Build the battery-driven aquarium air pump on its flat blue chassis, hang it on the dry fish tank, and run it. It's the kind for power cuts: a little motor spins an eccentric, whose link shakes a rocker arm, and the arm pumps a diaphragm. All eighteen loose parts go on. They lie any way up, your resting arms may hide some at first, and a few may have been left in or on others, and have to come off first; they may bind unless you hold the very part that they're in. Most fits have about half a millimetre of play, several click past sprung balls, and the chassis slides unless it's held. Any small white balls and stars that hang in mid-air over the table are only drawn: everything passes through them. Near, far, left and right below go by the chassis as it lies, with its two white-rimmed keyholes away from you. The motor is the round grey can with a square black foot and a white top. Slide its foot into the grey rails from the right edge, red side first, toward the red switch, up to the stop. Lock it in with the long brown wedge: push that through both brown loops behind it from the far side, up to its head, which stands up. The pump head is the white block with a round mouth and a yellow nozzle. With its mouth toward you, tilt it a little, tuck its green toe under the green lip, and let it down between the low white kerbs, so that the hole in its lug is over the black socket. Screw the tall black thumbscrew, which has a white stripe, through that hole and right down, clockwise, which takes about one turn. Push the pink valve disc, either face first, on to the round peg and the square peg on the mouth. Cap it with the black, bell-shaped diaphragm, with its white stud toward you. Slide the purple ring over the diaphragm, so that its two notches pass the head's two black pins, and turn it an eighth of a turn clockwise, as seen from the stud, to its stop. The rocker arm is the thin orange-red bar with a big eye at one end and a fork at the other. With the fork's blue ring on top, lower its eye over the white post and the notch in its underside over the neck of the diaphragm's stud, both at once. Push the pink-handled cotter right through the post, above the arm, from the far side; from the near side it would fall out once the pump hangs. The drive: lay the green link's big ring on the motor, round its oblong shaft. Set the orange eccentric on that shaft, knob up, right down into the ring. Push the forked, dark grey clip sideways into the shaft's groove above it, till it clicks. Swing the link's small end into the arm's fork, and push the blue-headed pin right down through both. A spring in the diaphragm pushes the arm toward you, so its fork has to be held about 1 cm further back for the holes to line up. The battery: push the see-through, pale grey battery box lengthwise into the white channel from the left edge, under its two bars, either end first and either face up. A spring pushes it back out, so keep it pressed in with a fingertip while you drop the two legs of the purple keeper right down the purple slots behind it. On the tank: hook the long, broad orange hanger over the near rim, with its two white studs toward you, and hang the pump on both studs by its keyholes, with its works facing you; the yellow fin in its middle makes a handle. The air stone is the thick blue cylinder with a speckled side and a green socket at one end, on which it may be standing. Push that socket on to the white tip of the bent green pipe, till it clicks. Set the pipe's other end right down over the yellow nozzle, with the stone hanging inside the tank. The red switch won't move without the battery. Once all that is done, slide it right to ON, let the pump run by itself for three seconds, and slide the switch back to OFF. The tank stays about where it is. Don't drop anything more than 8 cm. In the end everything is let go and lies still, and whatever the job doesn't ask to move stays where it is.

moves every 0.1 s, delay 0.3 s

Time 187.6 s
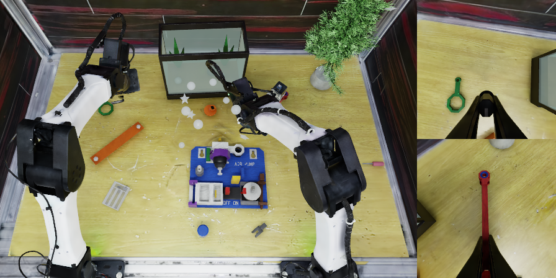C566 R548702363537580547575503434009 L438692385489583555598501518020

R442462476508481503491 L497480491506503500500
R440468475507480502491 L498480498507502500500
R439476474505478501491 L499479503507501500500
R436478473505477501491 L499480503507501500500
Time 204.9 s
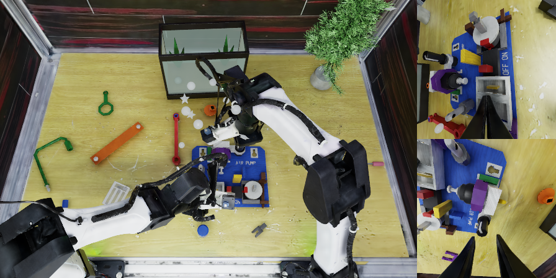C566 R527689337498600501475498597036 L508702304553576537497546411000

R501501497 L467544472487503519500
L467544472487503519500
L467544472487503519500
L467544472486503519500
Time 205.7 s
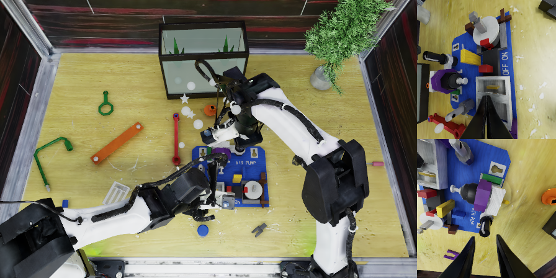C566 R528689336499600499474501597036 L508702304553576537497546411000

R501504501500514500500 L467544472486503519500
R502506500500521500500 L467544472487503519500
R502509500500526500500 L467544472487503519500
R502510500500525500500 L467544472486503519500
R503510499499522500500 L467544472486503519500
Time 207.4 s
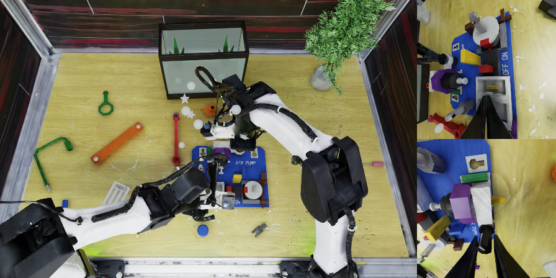C566 R528697336500600500509500600027 L508702304553576537497546411000

R501503503 L467544472487503519500
R501503503 L467544472487503519500
R501503502500500501506 L467544472486503519500
R500503502 L467544472486503519500
R500503501 L467544472487503519500
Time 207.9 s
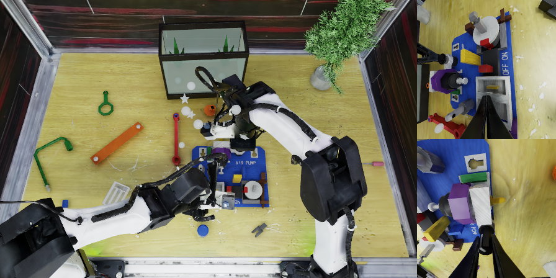C566 R528697336500600500509500600020 L508702304553576537497546411000

R499503501 L467544472487503519500
R499503501 L467544472486503519500
R500503500 L467544472486503519500
R500503500 L467544472487503519500
R500503500499519501500 L467544472486503519500
R500503499499537501500 L467544472486503519500
R500503499499552501500 L467544472487503519500
R501504499499560501500 L467544472487503519500
R501504498498565501500 L467544472486503519500
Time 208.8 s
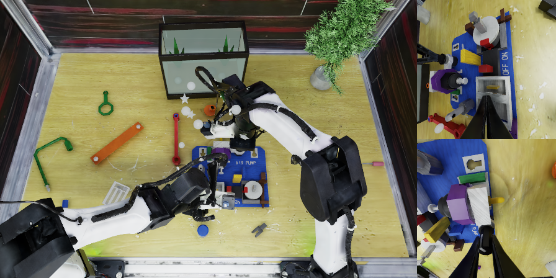C566 R528697336500600500516500599020 L508702304553576537497546411000

R501504498498567500500 L467544472486503519500
R501504497498568500500 L467544472487503519500
R501504497498568500500 L467544472487503519500
R501504497498568500500 L467544472486503519500
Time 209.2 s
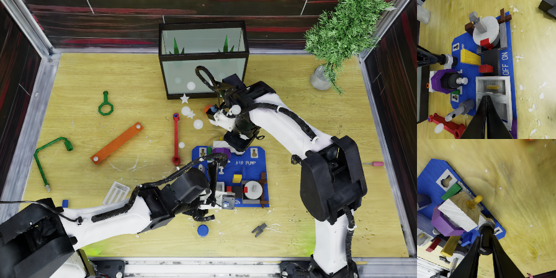C566 R528697337499600500559500581020 L508702304553576537497546411000

R500504497498568501500 L467544472486503519500
R500504496498568501500 L467544472487503519500
R500504496498568501500 L467544472487503519500
R500504495498568500500 L467544472486503519500
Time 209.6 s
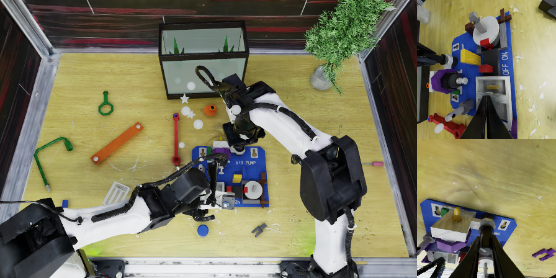C566 R528697337499600501598501521020 L508702304553576537497546411000

R500504496498569500500 L467544472486503519500
R500504496498569500500 L467544472486503519500
R500504496498568500500 L467544472487503519500
R499503496498568501500 L467544472487503519500
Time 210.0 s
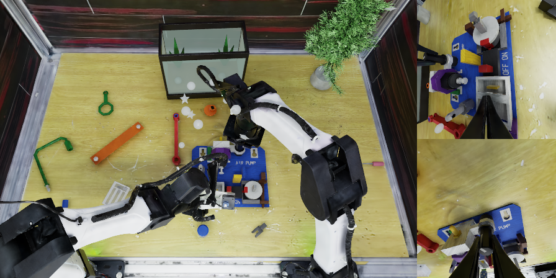C566 R528697337499600501590501457020 L508702304553576537497546411000

R499503497499568501500 L467544472486503519500
R498503497499550501500 L467544472486503519500
R498503497499531500500 L467544472486503519500
R498503497500516500500 L467544472487503519500
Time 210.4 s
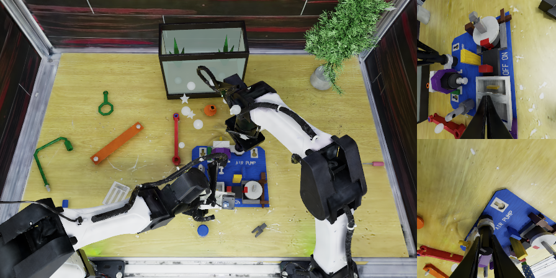C566 R529698337500600501546501411020 L508702304553576537497546411000

R498503498500508500500 L467544472486503519500
R498502498500504500500 L467544472486503519500
R498503498 L467544472487503519500
R498502498 L467544472486503519500
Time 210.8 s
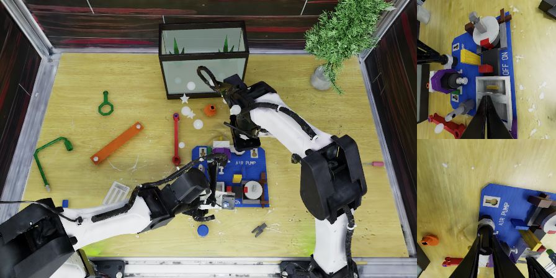C566 R529698337500600500515500401020 L508702304553576537497546411000

R498502498 L467544472486503519500
R498502497 L467544472486503519500
R500501499500499500514 L467544472487503519500
R501499501500500500514 L467544472486503519500
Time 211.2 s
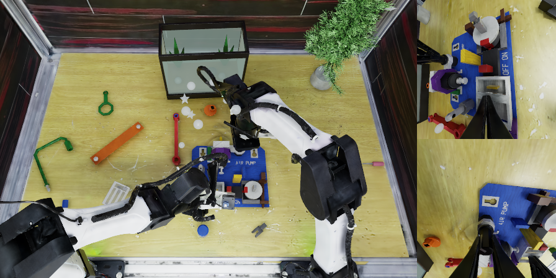C566 R529698337500600500512500401020 L508702304553576537497546411000

R502498501500500499509 L467544472486503519500
R504495500 L467544472486503519500
R504494500501477498500 L467544472486503519500
R504493500501454498500 L467544472486503519500
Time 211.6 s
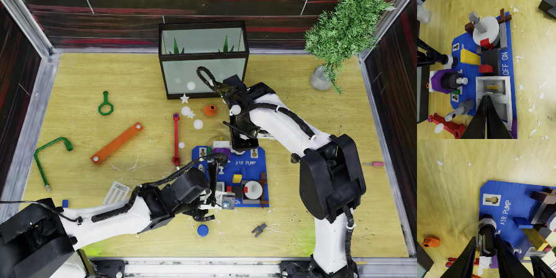C566 R528699337498600500511501401033 L508702304553576537497546411000

R504493500501435498500 L467544472486503519500
R505493500502425498500 L467544472486503519500
R505493500502420498500 L467544472486503519500
R505493500502417497500 L467544472486503519500
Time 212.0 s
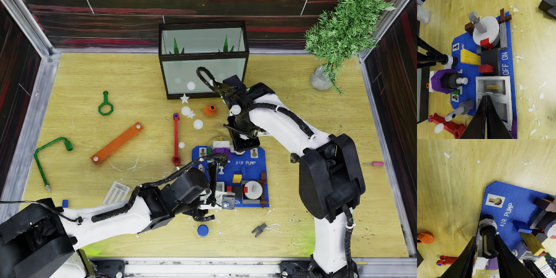C566 R527700337498600500531501405033 L508702304553576537497546411000

R505493500502416497500 L467544472486503519500
R505493500502416497500 L467544472487503519500
R505493500502415497500 L467544472487503519500
R505493500502415497500 L467544472486503519500
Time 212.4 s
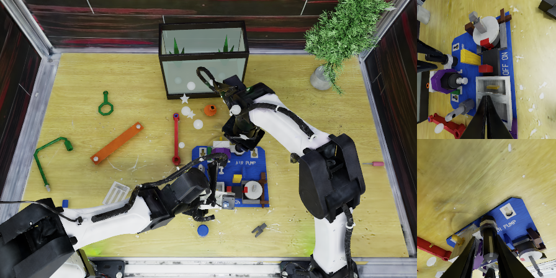C566 R527700337497600500586502450033 L508702304553576537497546411000

R505493500502415497500 L467544472486503519500
R505493500502415497500 L467544472486503518500
R505493500502415497500 L467544472486503519500
R505493500502415497500 L467544472486503519500
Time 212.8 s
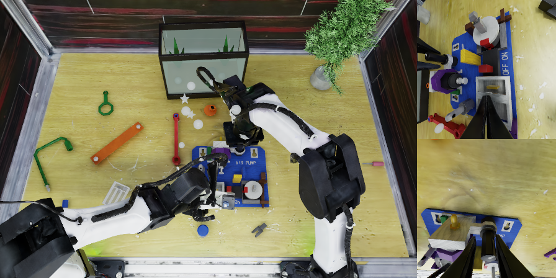C566 R527700337497600500597503525033 L508702304553576537497546411000

R505493500502414497500 L467544472486503519500
R505493500502414497500 L467544472486503519500
R505493500502414497500 L467544472486503519500
R505493499502415498500 L467544472486503519500
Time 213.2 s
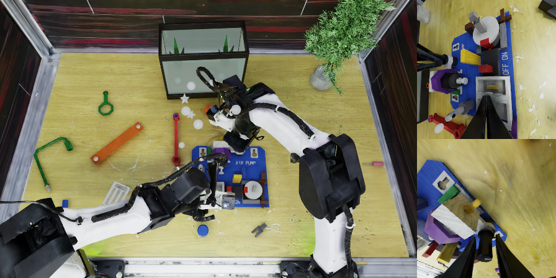C566 R528700337498600500551502586033 L508702304553576537497546411000

R505493499501415498500 L467544472486503519500
R504493499501415498500 L467544472487503519500
R505493499501437498500 L467544472486503519500
R505493499501460498500 L467544472486503519500
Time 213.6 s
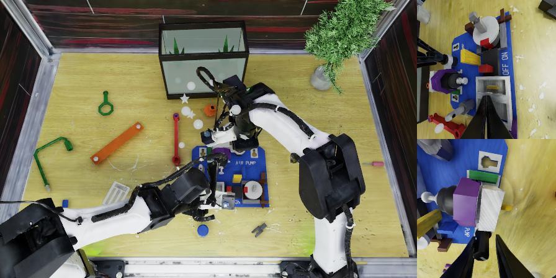C566 R528700338499600500475500597033 L508702304553576537497546411000

R505493499500478498483 L467544472486503519500
R505493499500488498483 L467544472487503519500
R505493499500492498491 L467544472486503519500
R502493501501494500500 L467544472486503519500
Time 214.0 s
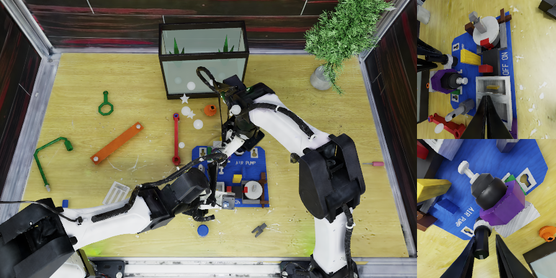C566 R528700338499600500428499569029 L508702304553576537497546411000

R502493501501496500500 L467544472486503519500
R502493501 L467544472486503519500
R501493501501500500507 L467544472486503519500
R501493501 L467544472486503519500
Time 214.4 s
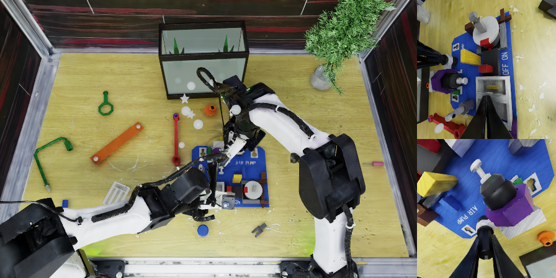C566 R528700337500600499423500563020 L508702304553576537497546411000

R501493501 L467544472486503518500
R501494500 L467544472486503519500
R500494500 L467544472486503519500
R500494500 L467544472486503519500
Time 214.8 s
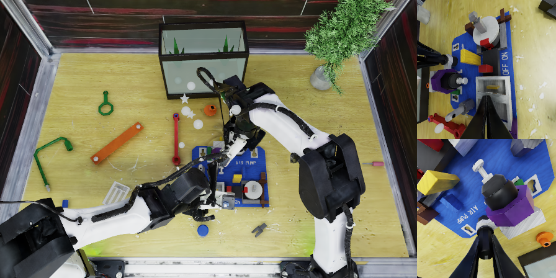C566 R528699337500600499421500561020 L508702304553576537497546411000

R500494500 L467544472486503519500
R500495500 L467544472486503519500
R500495500500519500500 L467544472486503519500
R500495500500538501500 L467544472486503519500
R500496500500553501500 L467544472486503519500
R499497501501561501500 L467544472486503519500
R499497501501565501500 L467544472486503519500
R499497501501568501500 L467544472486503519500
R499498502501569501500 L467544472486503519500
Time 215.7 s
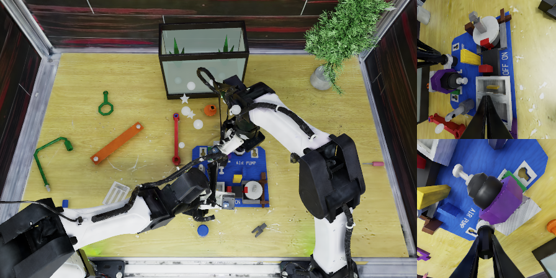C566 R529699337501600499439501579020 L508702304553576537497546411000

R498498502501569501500 L467544472486503519500
R498498503501569502500 L467544472486503519500
R498498503502570502500 L467544472486503519500
R497499503502570502500 L466544472486503519500
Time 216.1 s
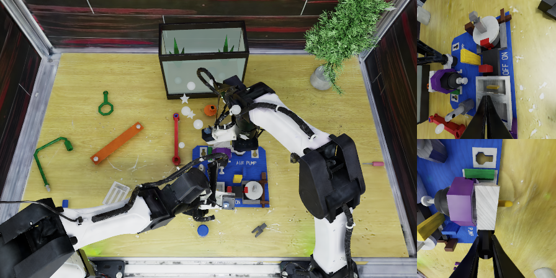C566 R529699337501600498504502600020 L508702304554576537496546411000

R497499503502570502500 L466544472486502519500
R497499503502570502500 L466544472486502519500
R497499503502570502500 L466544472486502519500
R497499503502569502500 L466544472486502519500
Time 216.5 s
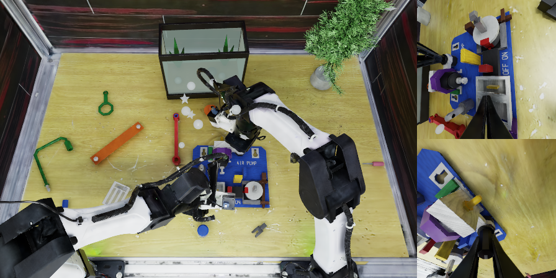C566 R529699336501600498564501577020 L508702304554576537496547412000

R497500504502569502500 L466545472486502519500
R497500504502570502500 L466544472486502519500
R496500504502570502500 L466544472486502519500
R496500504502570502500 L466545472486502519500
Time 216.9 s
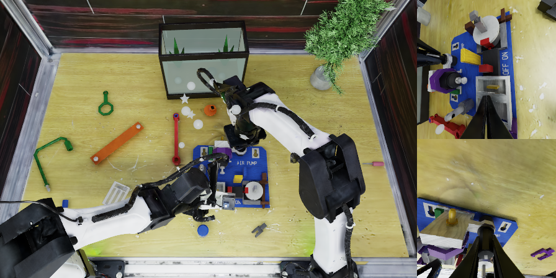C566 R529699336501600498598499522020 L508702304554576537496547412000

R496500504502570502500 L466545472486502519500
R500500500500500500500 L466544472486502519500
R500500500500500500500 L465544472486502519500
R500500501500494500500 L465544473486502519500
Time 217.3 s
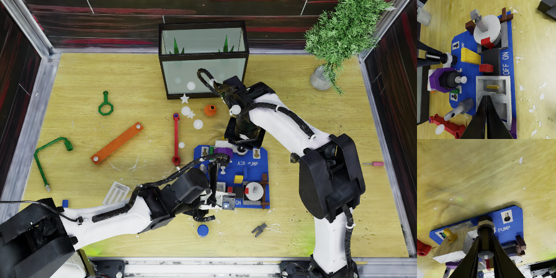C566 R530699336502600498592497460020 L508702304554576537496547412000

L465544472486502519500
L465544472486502519500
R500500501501519499500 L465544472486502519500
R499501501501537499500 L465544473486502519500
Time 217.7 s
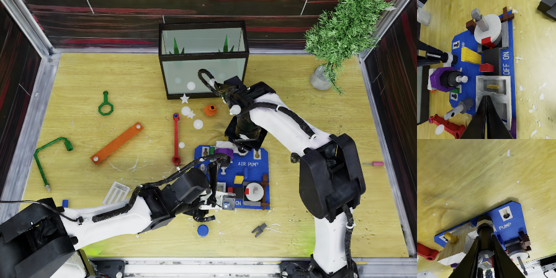C566 R530699335502600497589496454021 L508702304554576537496547412000

R499501501502553498500 L465544473486502519500
R500500500500500500500 L465544473486502519500
R500500500500500500500 L465544473486502519500
R500500500500495500500 L465544473486502519500
L465544473486502519500
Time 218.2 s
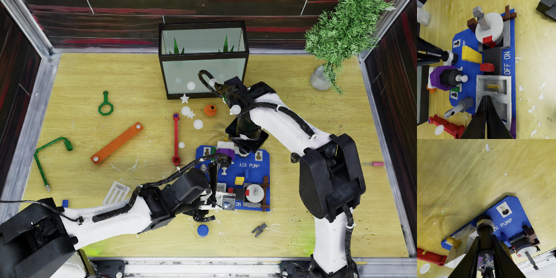C566 R531699334504600495575494434021 L508702303554576537496546411000

L465544473486502519500
R499500500500499500514 L465544473486502519500
R499500500500499500513 L465544473486502519500
R499501500500499500508 L466543473486502518500
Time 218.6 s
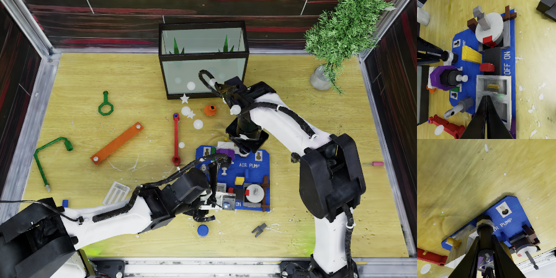C566 R531699334504600495576494436021 L508702303554576537496546411000

R500504500 L466542473486502518500
R500505500499477501500 L466543473486502518500
R499505500499455502500 L466543473486502518500
R499504500498436503500 L466543473486502518500
